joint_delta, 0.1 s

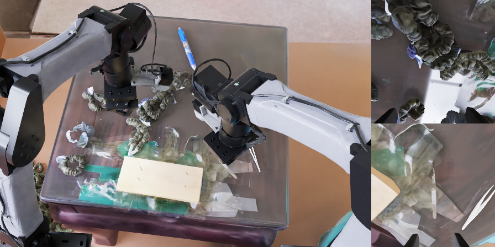R joints 45 101 74 -63 1 4, 217 -83 81, -1 0 -100, 66 -75 0, 37. L joints -25 113 91 -68 0 55, 339 159 81, -1 1 -100, -98 -18 1, 74. Camera -88 -7 843, 44 3 -90, 5 -100 0

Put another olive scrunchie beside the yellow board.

R502521469551500498501 L473500488544505432495
